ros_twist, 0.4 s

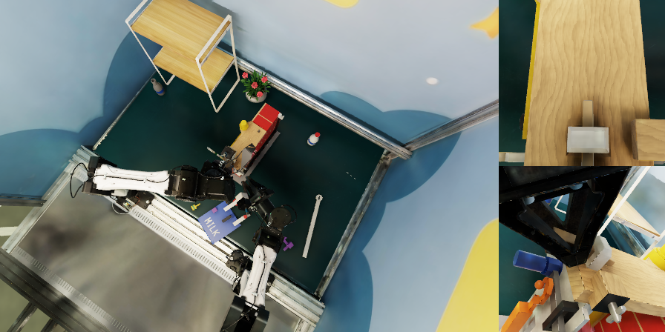R 277 -115 199, 39 91 -13, 80 -27 53, 19. L 288 -26 212, 69 -2 -72, -4 -100 -1, 25. Camera 183 -180 1007, 18 11 -98, 53 -84 1

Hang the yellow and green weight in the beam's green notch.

right_twist: {linear: {x: 0.000, y: 0.000, z: 0.000}, angular: {x: 0.00, y: 0.00, z: 0.00}}
right_gripper: {position: 0.019}
left_twist: {linear: {x: -0.056, y: 0.019, z: 0.030}, angular: {x: 0.08, y: 0.06, z: 0.04}}
left_gripper: {position: 0.025}
